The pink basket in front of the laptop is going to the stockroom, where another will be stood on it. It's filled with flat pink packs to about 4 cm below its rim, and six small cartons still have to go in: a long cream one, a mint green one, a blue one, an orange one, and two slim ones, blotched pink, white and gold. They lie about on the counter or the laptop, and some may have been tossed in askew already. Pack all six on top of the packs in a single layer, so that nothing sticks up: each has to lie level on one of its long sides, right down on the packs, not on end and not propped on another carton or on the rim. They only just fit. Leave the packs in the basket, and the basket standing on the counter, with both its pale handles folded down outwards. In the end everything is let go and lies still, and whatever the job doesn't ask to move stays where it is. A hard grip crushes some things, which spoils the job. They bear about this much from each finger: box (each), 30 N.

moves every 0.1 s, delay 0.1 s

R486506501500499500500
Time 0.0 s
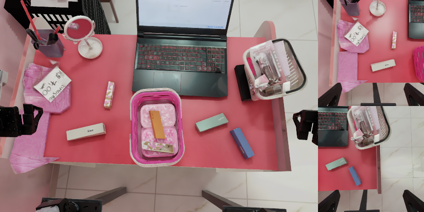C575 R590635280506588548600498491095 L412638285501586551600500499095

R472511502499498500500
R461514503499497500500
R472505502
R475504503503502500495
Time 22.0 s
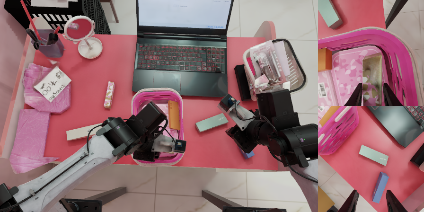C575 R550667280475593528574499567044 L496687265539592496486502401031

L500501501500500500493
L500500500500500500493
L500500500500500500493
L500500500500500500495
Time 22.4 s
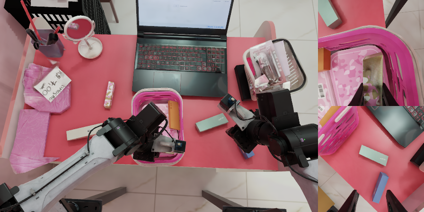C575 R550666280475593528574499567044 L496687266539592496486502401026

L500500500500500500495
L500500500500500500506
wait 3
L499477500
L499455501
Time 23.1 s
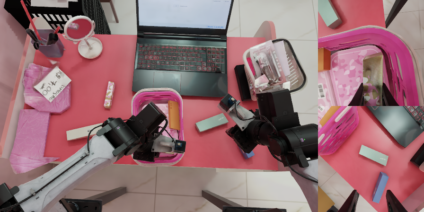C575 R550666280475593528574499567044 L496687265539592496486502401026

L498453505501492500500
L496462507501485499500
L489482506499478502500
L487487510499473502500
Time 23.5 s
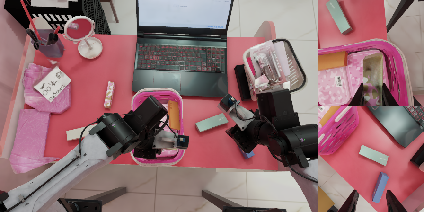C575 R550666280475593528574499567044 L498677267541591499493502400026

L488488515501470502500
L488489518502469501500
L489490520503468500500
L490491521504468500500
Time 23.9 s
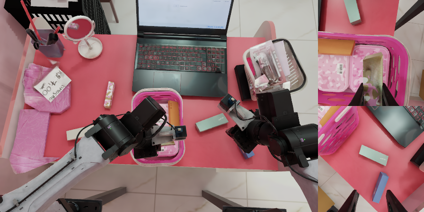C575 R550666280475593528574499567044 L496676269538592506515500401026

L490490523505468500500
L491489523505468499500
L491489523505468499500
L491489522505467499500
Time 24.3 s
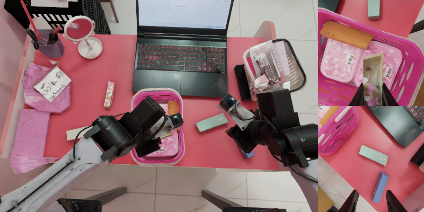C575 R550666280475593528574499567044 L494676274533593516541501409026

L490489522506467499500
L490489523506467499500
L491489524506467500500
L492489524506468500500
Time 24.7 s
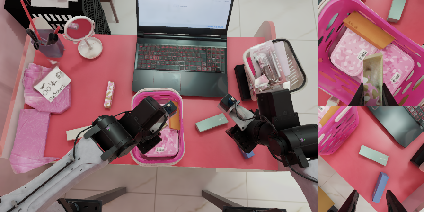C575 R550666280475593528574499567044 L491676279525593526567503426026

L493488524506468500500
L492490523505468501500
L491491521505468501500
L490491520504468502500
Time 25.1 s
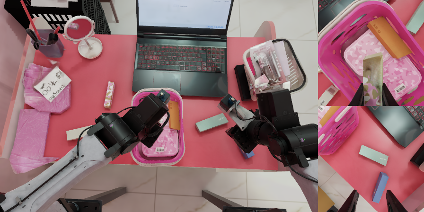C575 R550666280475593528574499567044 L490676285517593534584504446026

L489491519504468502500
L489491520504468503500
L488493518505469503500
L487494516505472503500
